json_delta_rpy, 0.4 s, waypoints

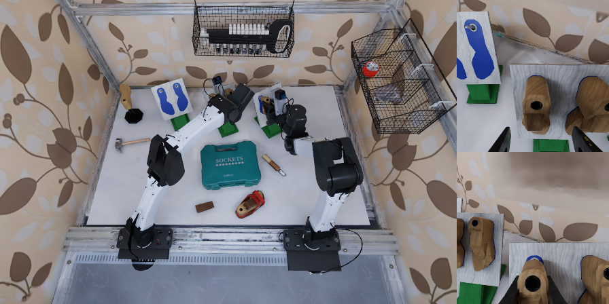R 507 -156 184, 86 49 -13, 50 -87 -1, 23. L 497 40 194, 74 34 -59, 41 -91 -1, 58. Camera -122 -27 947, 47 3 -88, 1 -100 -2

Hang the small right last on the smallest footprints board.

{"right": {"position": {"x": 4.4, "y": 2.6, "z": -5.4}, "rotation": {"roll": -0.3, "pitch": -0.2, "yaw": 0.0}, "grip": 0.00}, "left": {"position": {"x": 0.0, "y": 0.0, "z": -0.1}}}
